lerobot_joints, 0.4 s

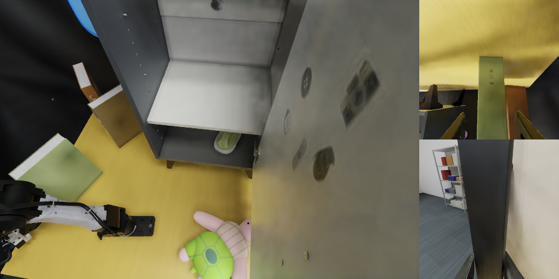R joints 175 44 79 -36 59 1, -149 -153 488, -45 89 -1, 89 45 0, 28. L joints 101 116 82 -89 36 -42, 46 580 92, 66 -31 -69, 43 90 0, 51. Camera -165 -6 834, 55 2 -84, 0 -100 -2
{"right_j1.pos": 174.7, "right_j2.pos": 44.5, "right_j3.pos": 78.8, "right_j4.pos": -35.6, "right_j5.pos": 58.7, "right_j6.pos": 1.0, "right_grip.pos": 31, "left_j1.pos": 101.2, "left_j2.pos": 115.7, "left_j3.pos": 81.6, "left_j4.pos": -89.0, "left_j5.pos": 36.2, "left_j6.pos": -41.7, "left_grip.pos": 55}

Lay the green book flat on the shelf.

{"right_j1.pos": 175.4, "right_j2.pos": 44.5, "right_j3.pos": 78.0, "right_j4.pos": -34.9, "right_j5.pos": 59.9, "right_j6.pos": 0.5, "right_grip.pos": 0, "left_j1.pos": 101.0, "left_j2.pos": 116.7, "left_j3.pos": 82.2, "left_j4.pos": -89.8, "left_j5.pos": 36.5, "left_j6.pos": -41.8, "left_grip.pos": 57}
